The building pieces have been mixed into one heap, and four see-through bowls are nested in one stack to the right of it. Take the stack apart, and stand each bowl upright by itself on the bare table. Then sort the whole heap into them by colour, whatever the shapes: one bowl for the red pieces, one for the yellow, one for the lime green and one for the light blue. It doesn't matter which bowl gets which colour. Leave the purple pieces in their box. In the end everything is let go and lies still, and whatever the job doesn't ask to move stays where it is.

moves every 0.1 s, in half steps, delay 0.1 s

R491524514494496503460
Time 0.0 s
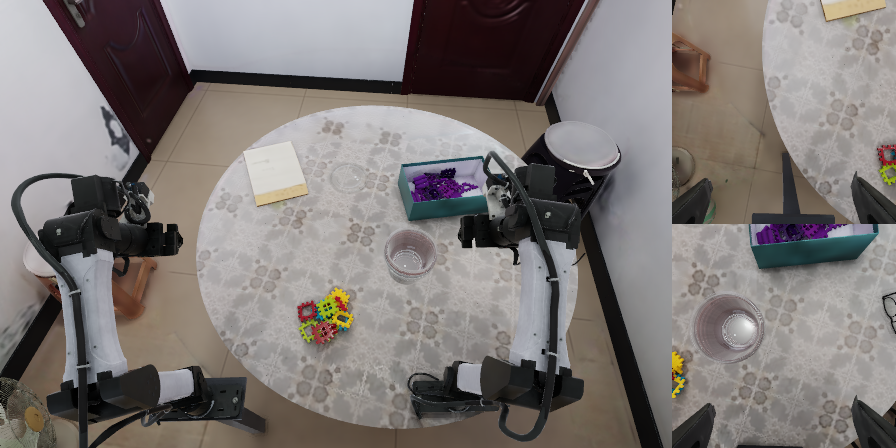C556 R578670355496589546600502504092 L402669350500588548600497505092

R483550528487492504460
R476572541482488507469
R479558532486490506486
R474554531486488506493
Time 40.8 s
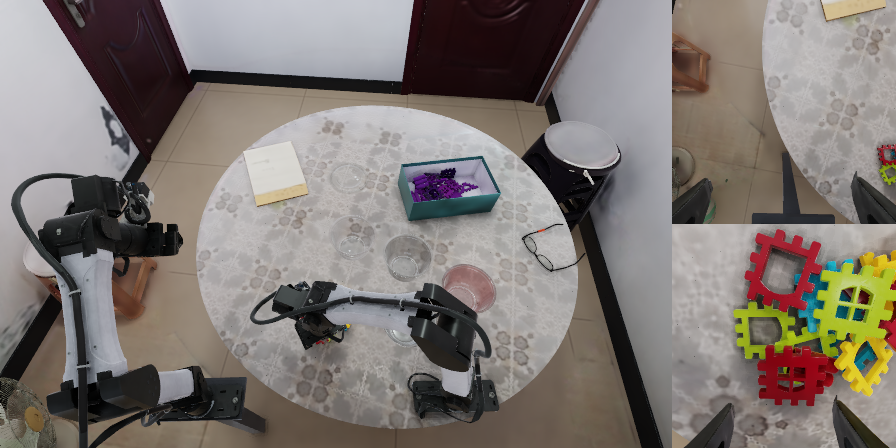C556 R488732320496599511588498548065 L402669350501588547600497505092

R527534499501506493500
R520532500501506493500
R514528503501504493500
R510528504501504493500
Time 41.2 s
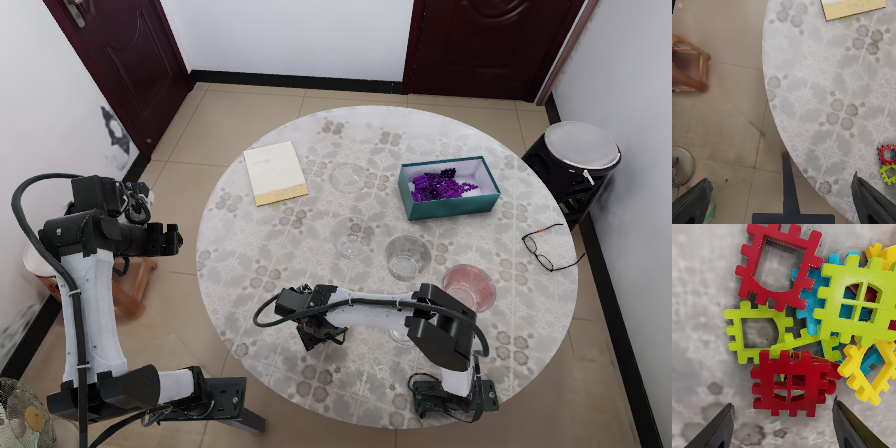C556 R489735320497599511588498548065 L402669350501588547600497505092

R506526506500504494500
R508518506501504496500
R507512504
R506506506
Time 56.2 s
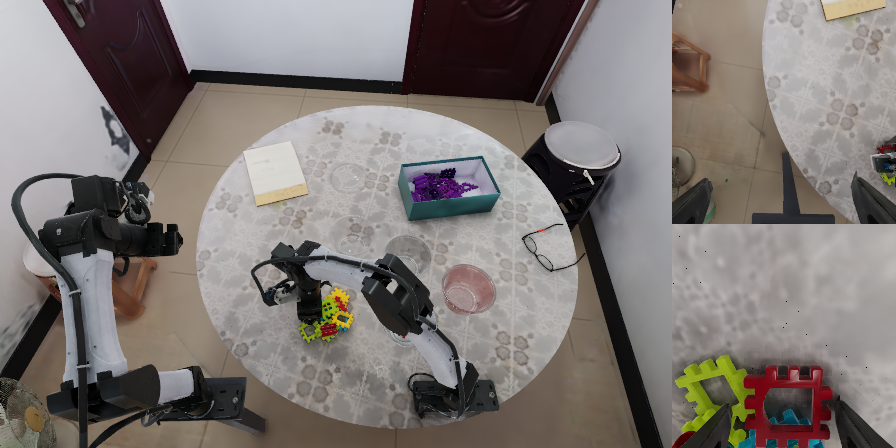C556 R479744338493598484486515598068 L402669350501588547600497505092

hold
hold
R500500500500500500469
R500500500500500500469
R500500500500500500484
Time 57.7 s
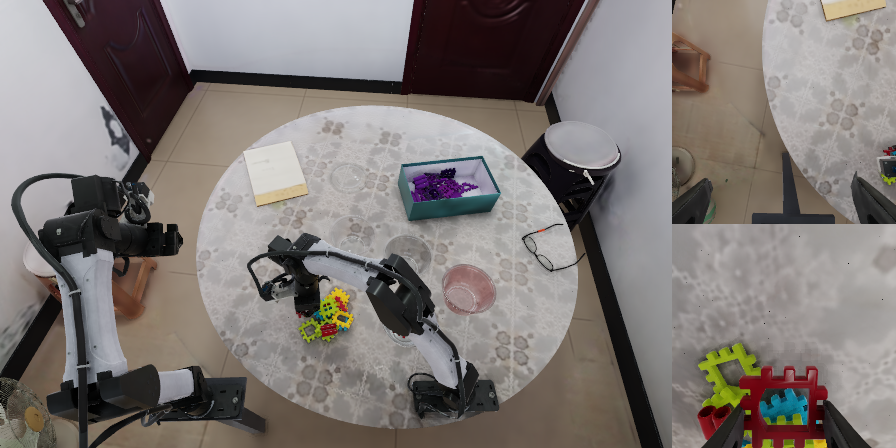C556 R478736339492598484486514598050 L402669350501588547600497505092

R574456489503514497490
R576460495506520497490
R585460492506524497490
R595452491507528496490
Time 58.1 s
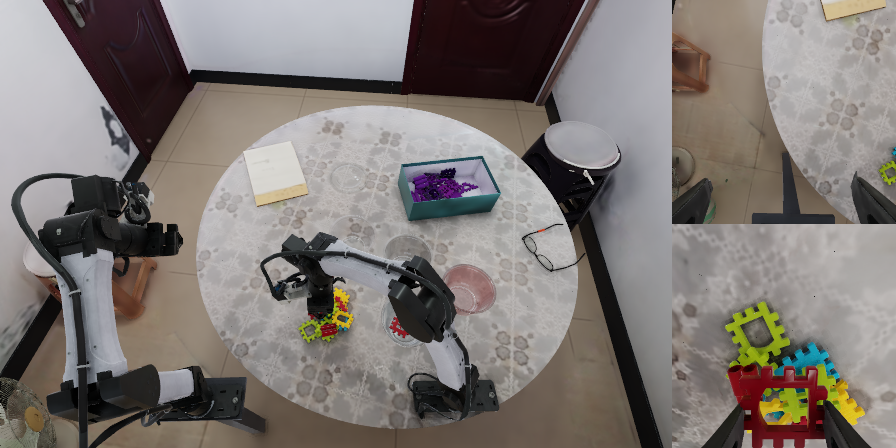C556 R489730335493599485493515599050 L402669350501588547600497505092

R595446494509530497490
R595450491510532496490
R599458487507532493490
R579470489507524493490
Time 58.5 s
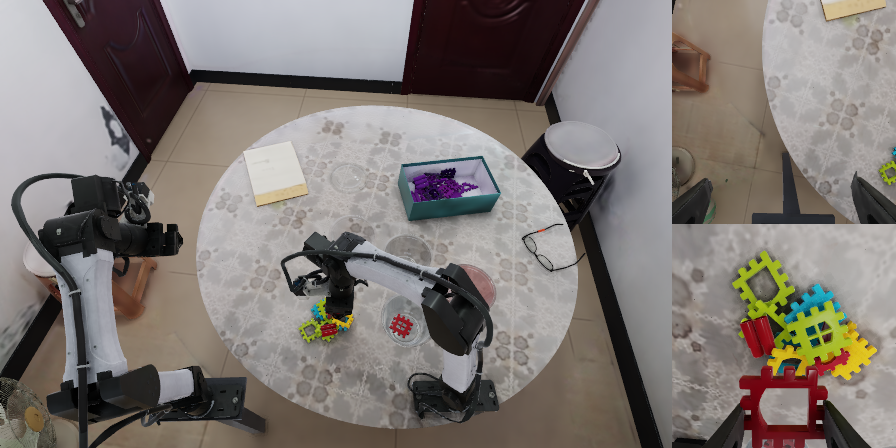C556 R501723333491599489506512599050 L402669350501588547600497505092

R581474491507524493490
R591474486507528493490
R601470485507530493490
R602472487509532494490
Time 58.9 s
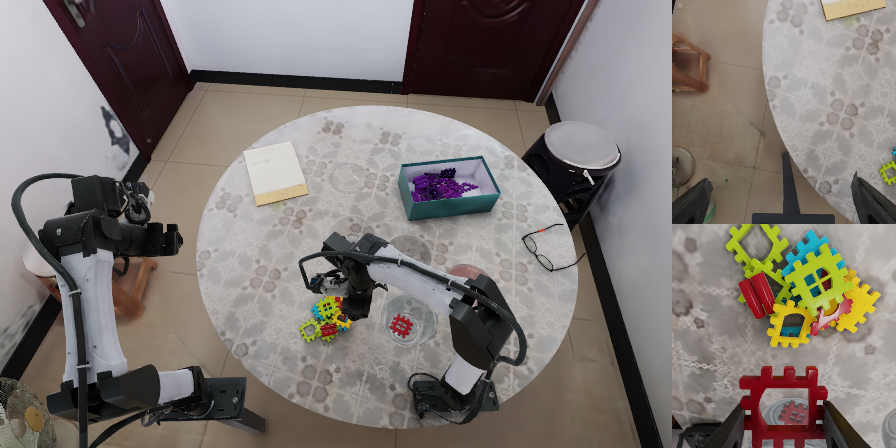C556 R512719331492599492519510598050 L402669350501588547600497505092

R603482485509532494490
R605490481507532493490
R603504482509530494490
R602518487510530496490
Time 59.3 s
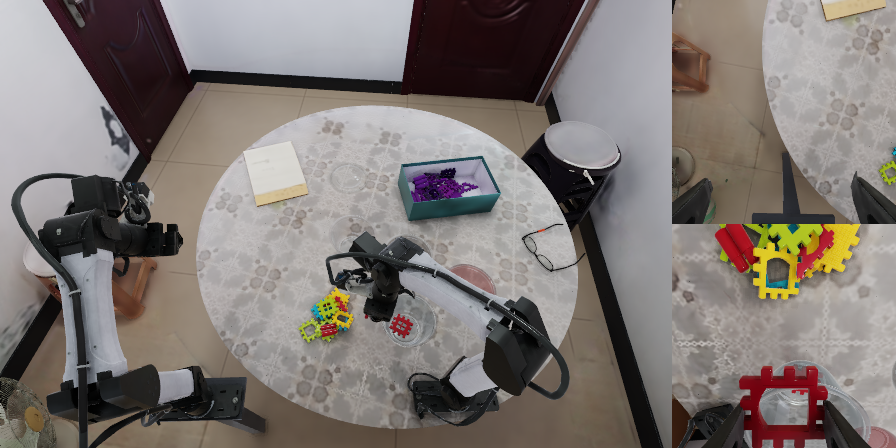C556 R525715329491600496534506594050 L402669350501588547600497505092

R593524487509528494490
R578542491509520494490
R568558489507512496490
R564564485503506494490
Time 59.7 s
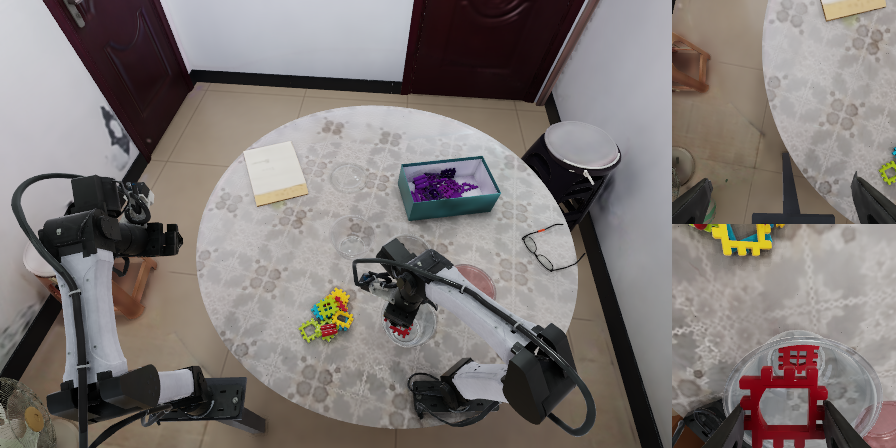C556 R537720327491600501547503588050 L402669350501588547600497505092

R550548485500502494490
R534542492
R524540499
R521540496
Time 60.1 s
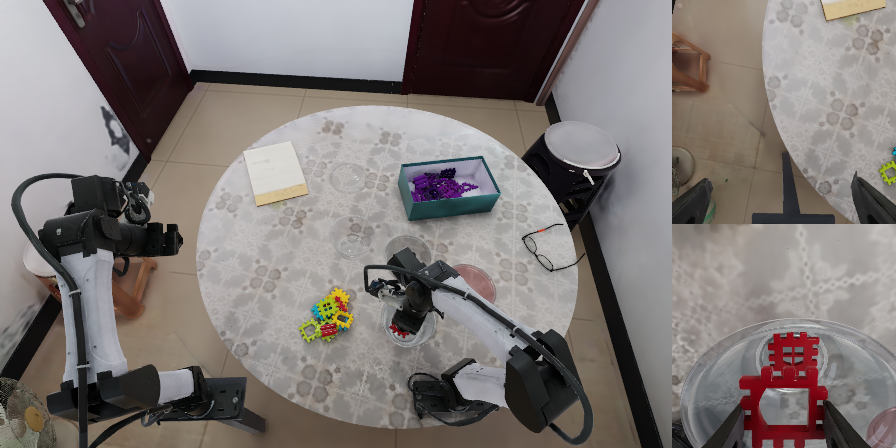C556 R542728327491600502549502587050 L402669350501588547600497505092

R521538493
R523536492499500493490
R523532492499500493490
R521528493499500493490
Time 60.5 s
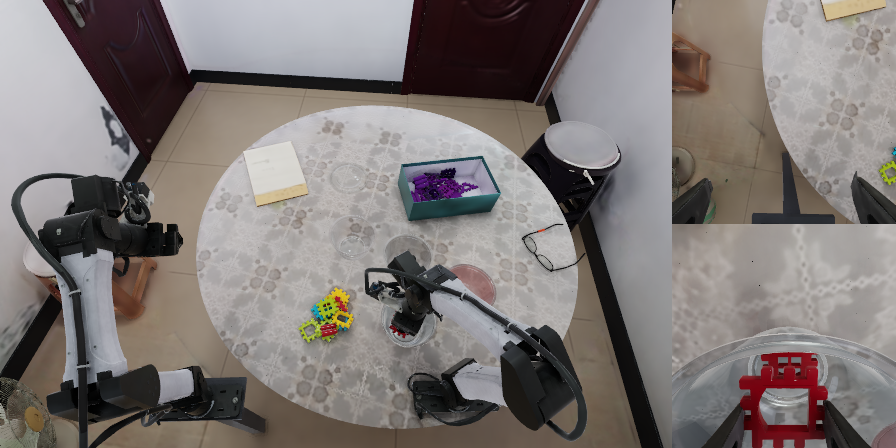C556 R542732328491600503549501587050 L402669350501588547600497505092

R521528493497500494490
R523528492497500494490
R523526492497500494490
R521520490497500494490
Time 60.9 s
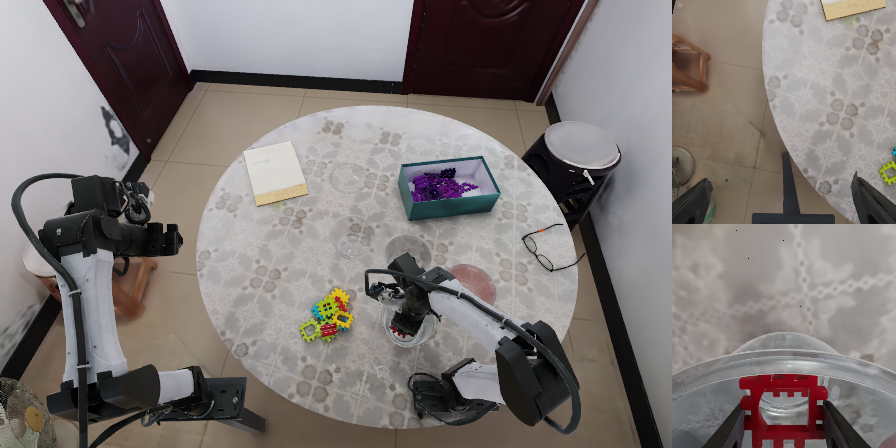C556 R543735328491600503549501587050 L402669350501588547600497505092

R520514489
R520512489
R520512489
R520512489
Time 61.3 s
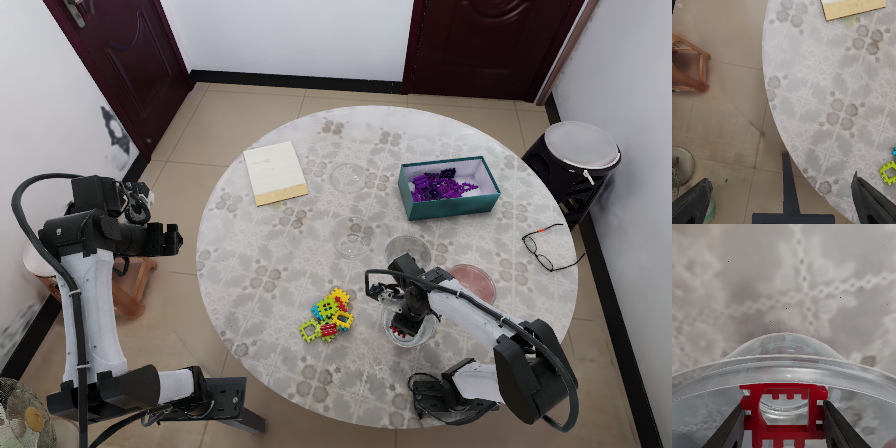C556 R543736328492600503549502587050 L402669350501588547600497505092

R516508493
R509502497
R504500501
R501498501
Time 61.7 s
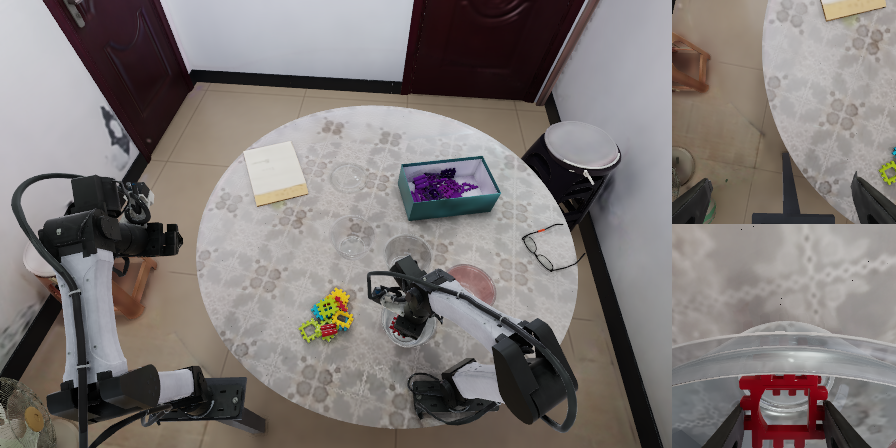C556 R545737327494600501549502587050 L402669350501588547600497505092

hold
hold
hold
hold
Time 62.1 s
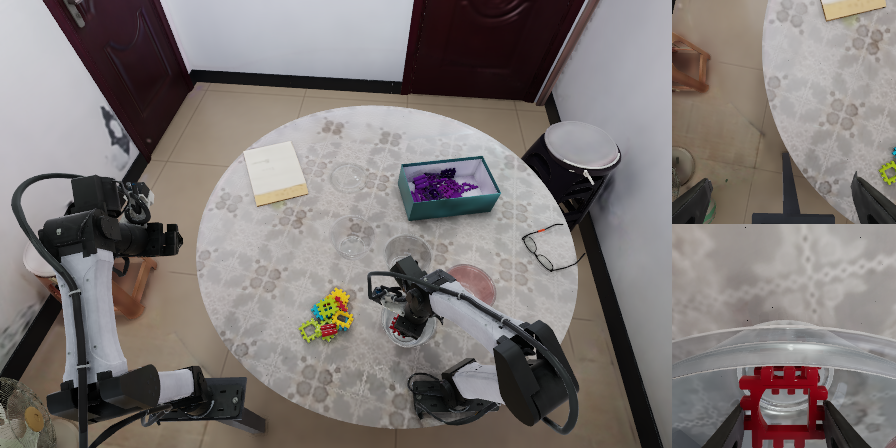C556 R545737327493600502549501587050 L402669350501588547600497505092

hold
R493476513507500504514
R486452525516500507508
R483414520513504507500
R482384513508508503500
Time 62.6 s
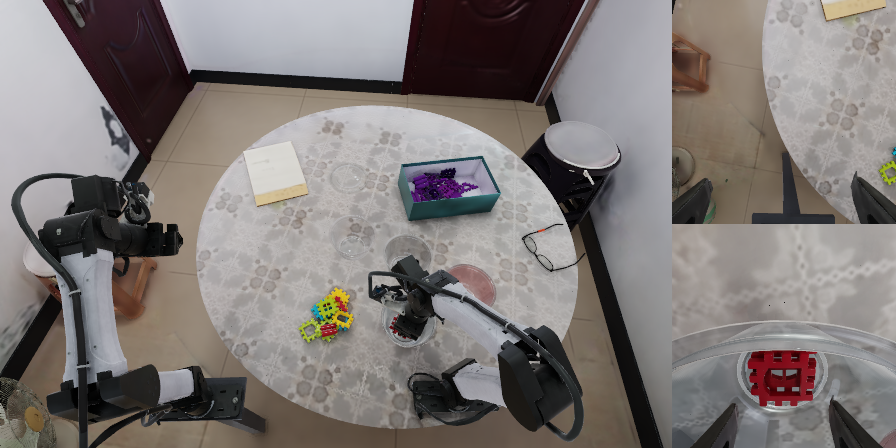C556 R545734328492600505549500587059 L402669350501588547600497505092

R455388517506520500500
R431406524506532497500
R415440528504540499511
R415466528504546499511
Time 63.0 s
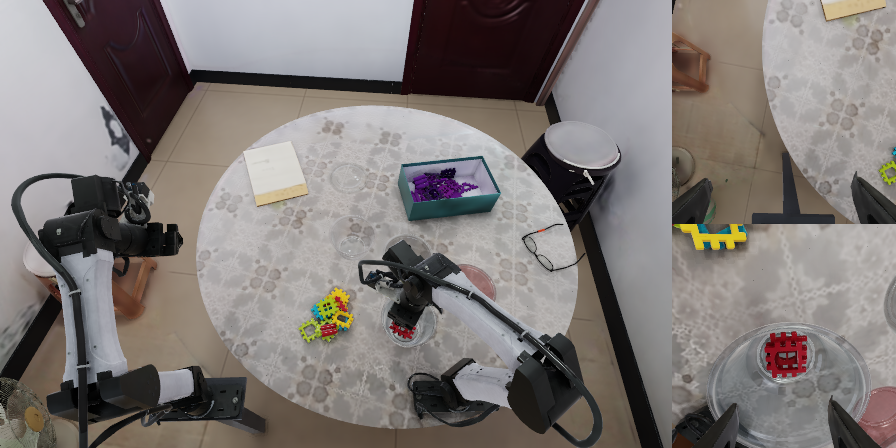C556 R538718329493600507554498584061 L402669350501588547600497505092

R418480525504544499506
R416490523506544497500
R414498523507544499500
R415504525508542500500
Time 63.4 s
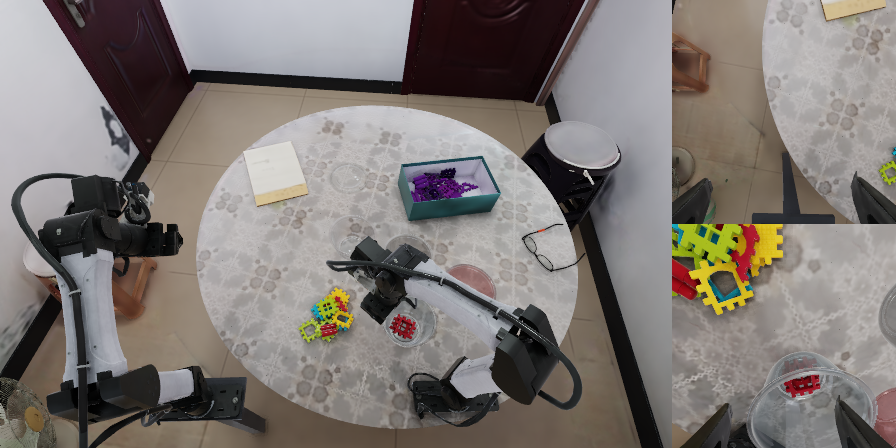C556 R525716332497600509568495573068 L402669350501588547600497505092

R412510528508544500500
R411514526508542500500
R414516523507540499500
R415520519507540499500
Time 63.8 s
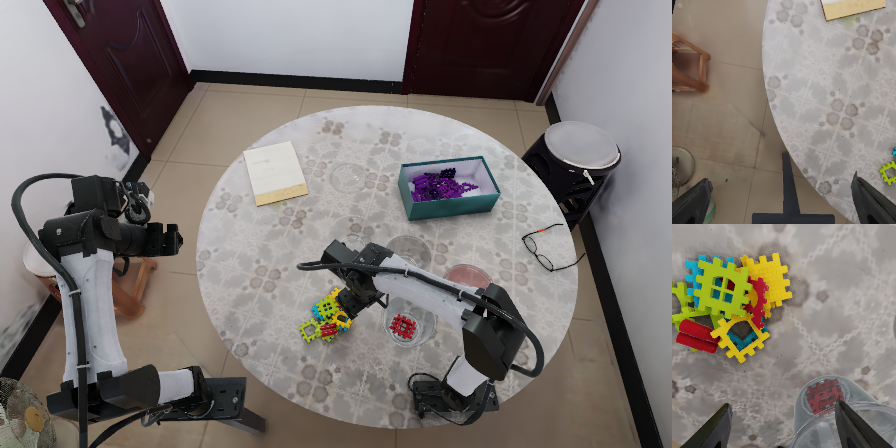C556 R512719335501599512580492559068 L402669350501588547600497505092

R418520519507540496500
R424520516507538496500
R438520514504530496500
R450518510504522496500
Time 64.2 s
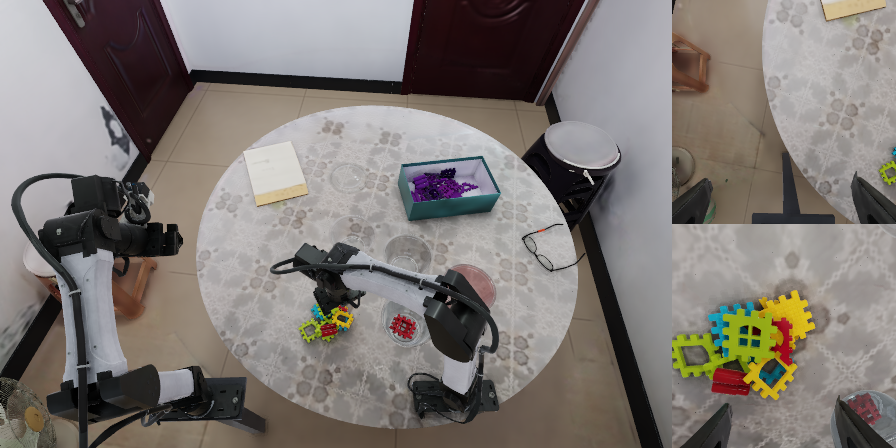C556 R500723338505599514589489545068 L402669350501588547600497505092

R459516507503514497500
R462514504503508497500
R466512503503506497500
R469512503503504497500
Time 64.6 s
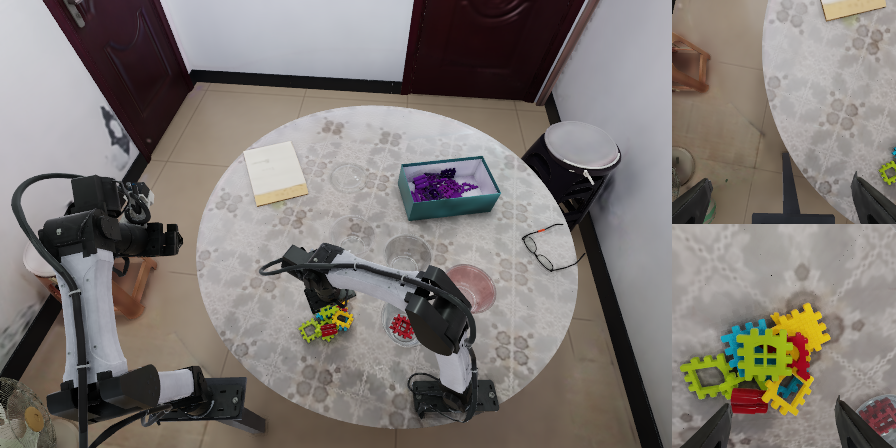C556 R495726339507599514592488538068 L402669350501588547600497505092

R473512501503504497500
R473512501
R472510503
R473508501503502497500
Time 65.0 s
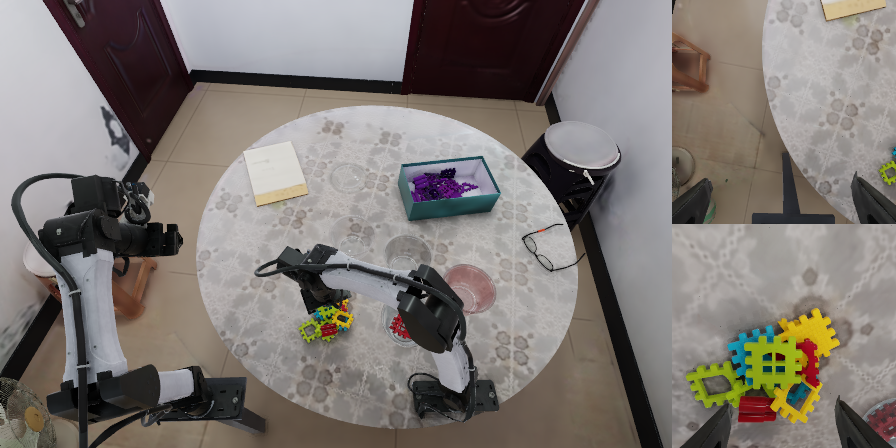C556 R493728340508599513592488537068 L402669350501588547600497505092

R480506500
R483504500
R486502500
R486502500
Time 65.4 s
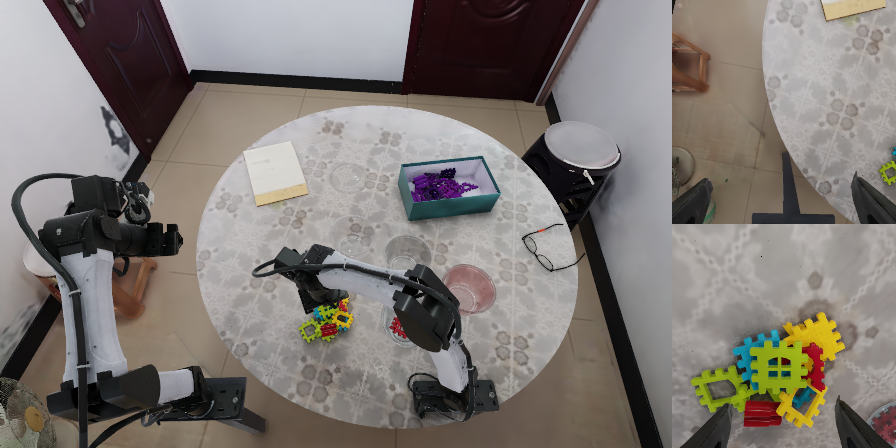C556 R491728340508599514592488536068 L402669350501588547600497505092

R486504500
R490504499
R496502499
hold
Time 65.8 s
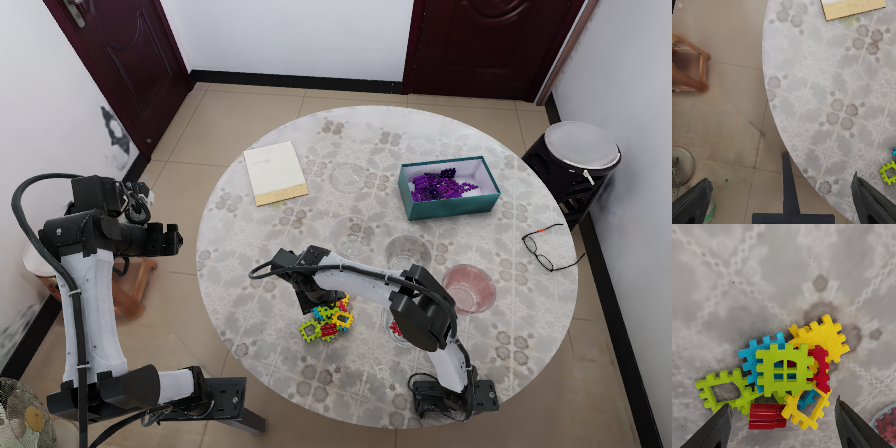C556 R490729340509599515592487536068 L402669350501588547600497505092

hold
hold
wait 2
R507520499499502501500
R516536499
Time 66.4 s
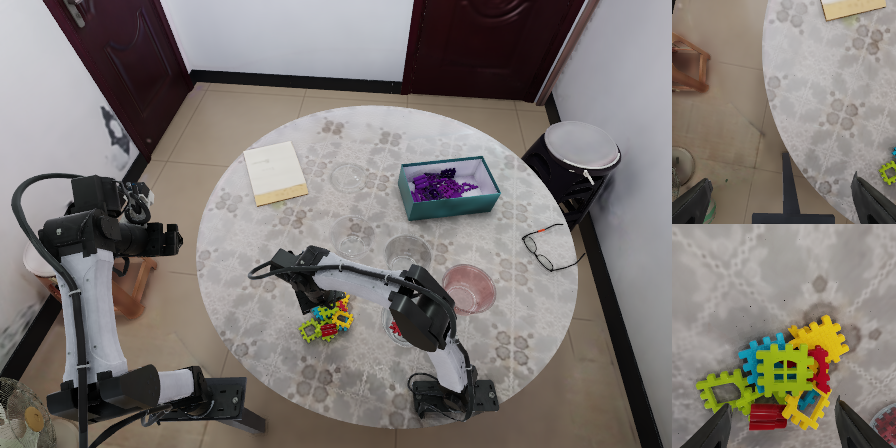C556 R490729340509598515592486536068 L402669350501588547600497505092

R525548495496502501500
R534546492493502501500
R527532493494502503500
R524520496493502504500
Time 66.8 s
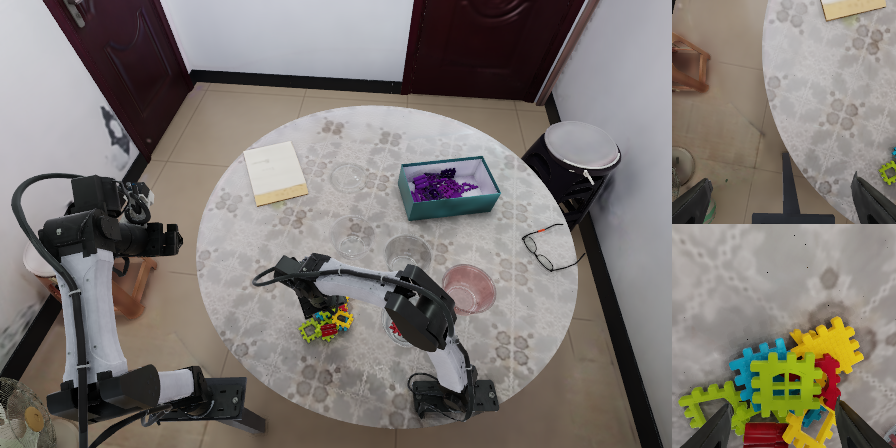C556 R491736339509599515593487535068 L402669350501588547600497505092

R521512499496502504500
R513508502496500504500
R506504503497500506500
R499504504497498506500
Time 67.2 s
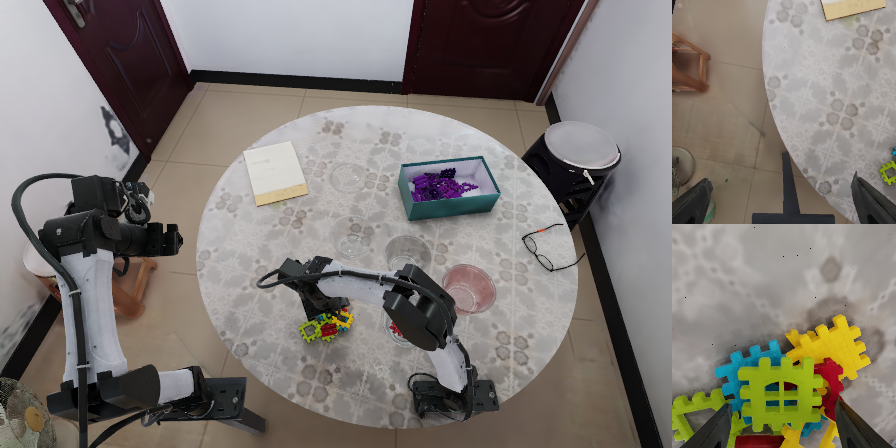C556 R492739339509599514593487535068 L402669350501588547600497505092

R499508504
R500506503
R500506503
R503506503
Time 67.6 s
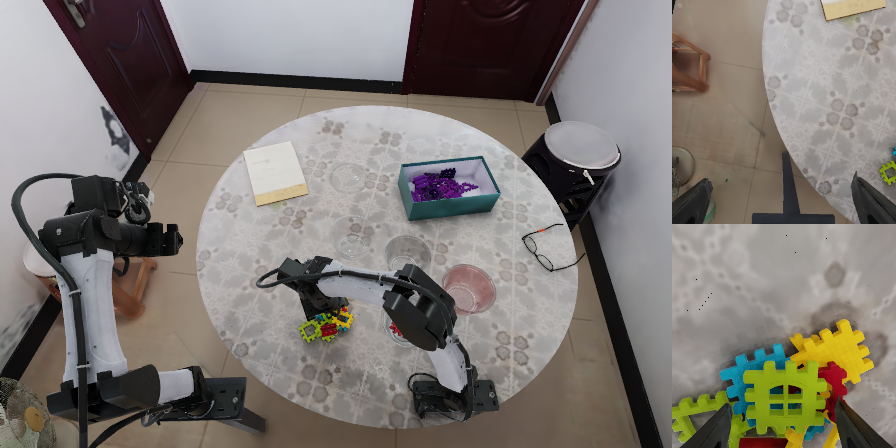C556 R492739339508599514593488535068 L402669350501588547600497505092

R503506503
R503504503
R503504503
R504504501
R504504501
R504504499
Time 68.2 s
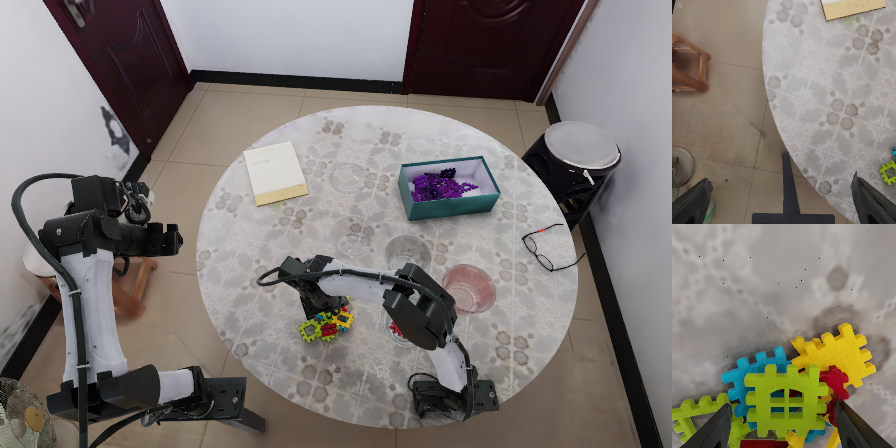C556 R491739340506599513593490536068 L402669350501588547600497505092

R504504499
R504504499
R504504499
R504502499
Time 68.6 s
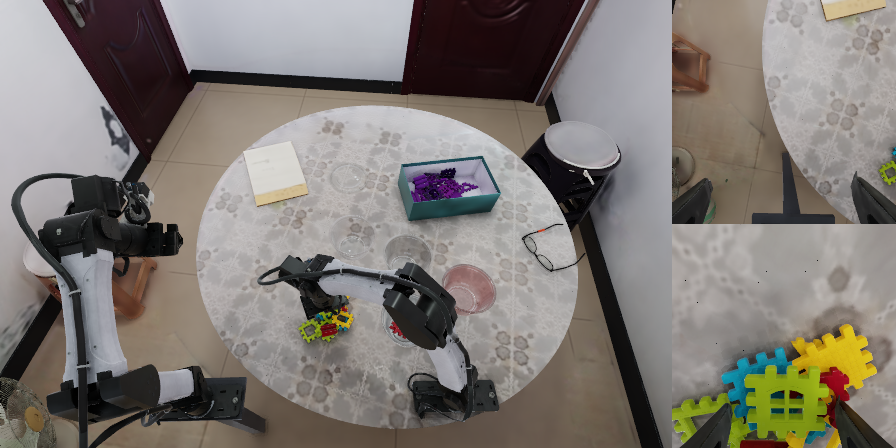C556 R491740340506599513593490536068 L402669350501588547600497505092

hold
hold
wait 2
R501500499500500500469
R501500499500500500469
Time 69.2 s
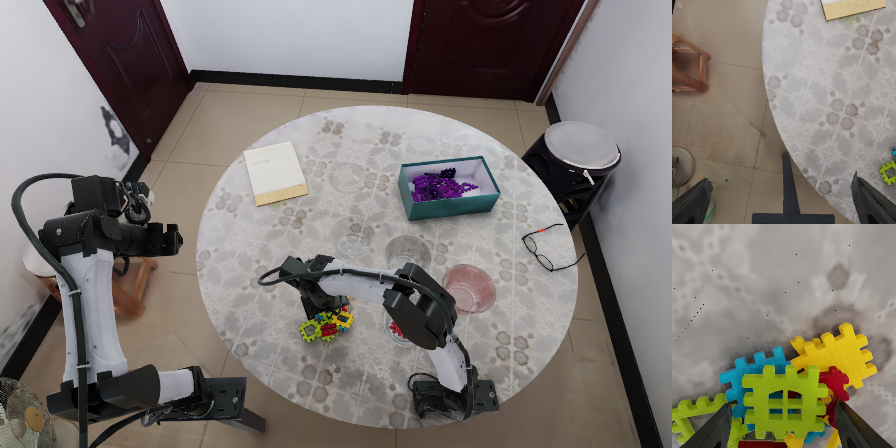C556 R492740340506599512593490536061 L402669350501588547600497505092

R500500500500500500484
R499498501500500500488
R499498501500500500488
R499498501500500500488
R496484501501500501490
R494470503503500503490
R489438503504500507490
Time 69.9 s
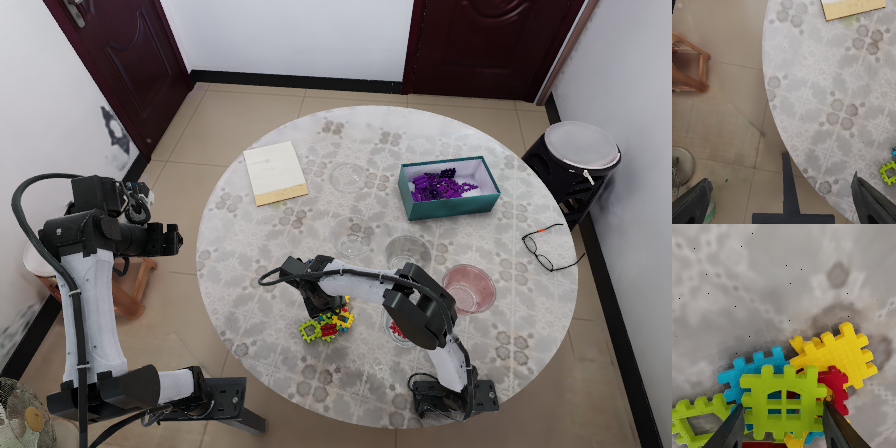C556 R492740339507599512593489536050 L402669350501588547600497505092

R483406503506500509490
R507412513506496509490
R531428520504490510490
R539452517501490504490
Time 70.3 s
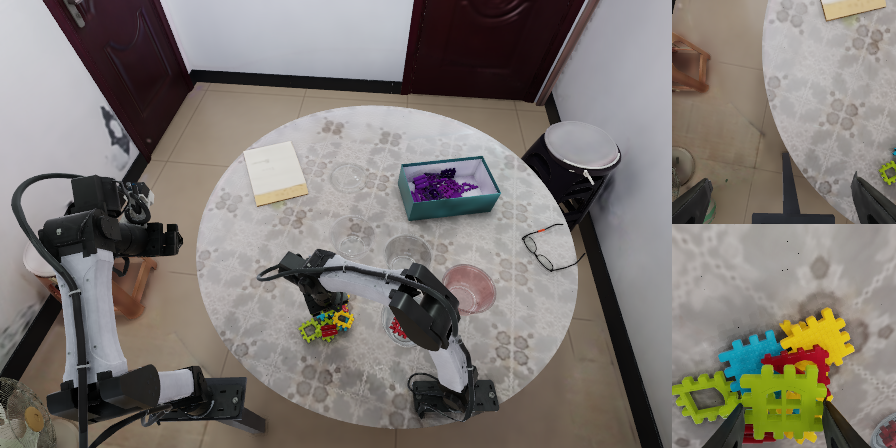C556 R494733340508599511592488537050 L402669350501588547600497505092

R552462519499482501490
R555464519496474501490
R561452524496466504490
R559444529497460506490
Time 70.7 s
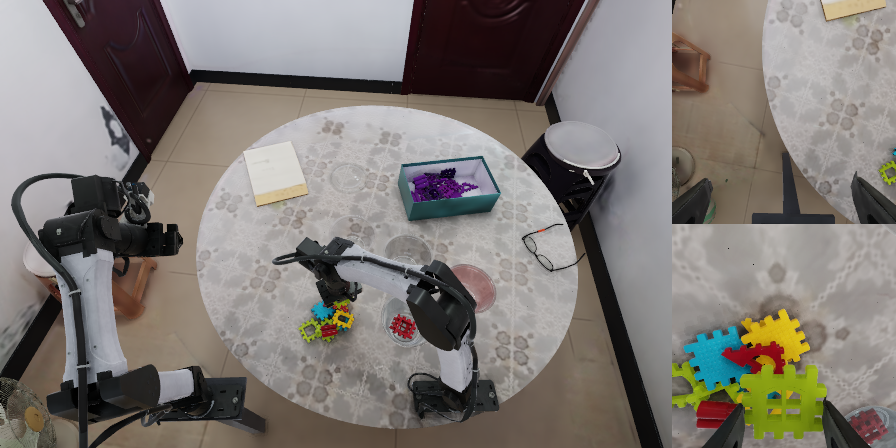C556 R503729344508599509590489542050 L402669350501588547600497505092

R552440530500456508490
R549440533500454508490
R548438534501452510490
R545434540503452511490
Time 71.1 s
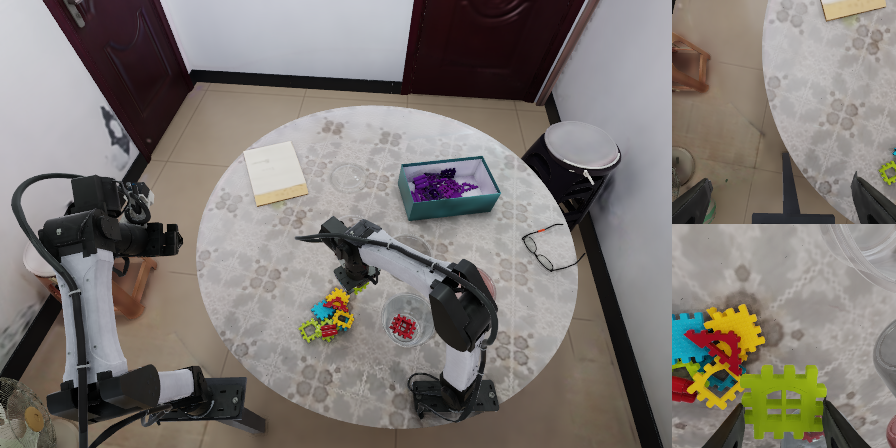C556 R514722351504600508582492557050 L402669350501588547600497505092

R542434543504450513490
R542434543504450513490
R544446541501450510490
R546458541500450508490
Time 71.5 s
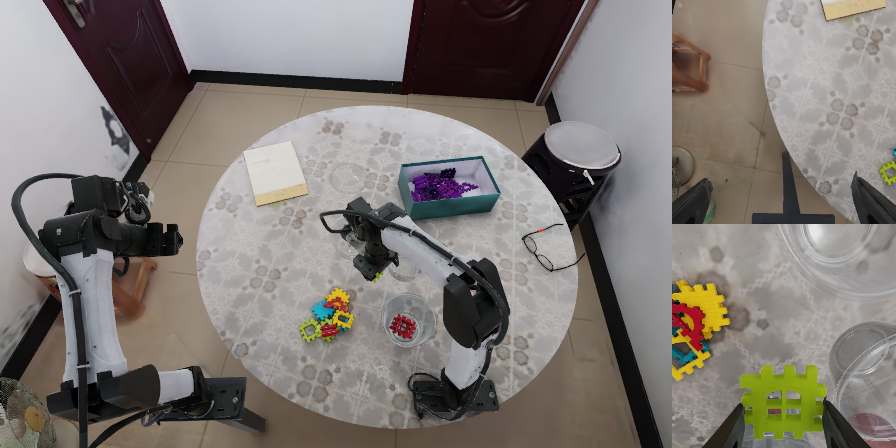C556 R524717357501600505569495572050 L402669350501588547600497505092

R546468544500450508490
R548480543497450508490
R548494543497450508490
R548504543497452508490
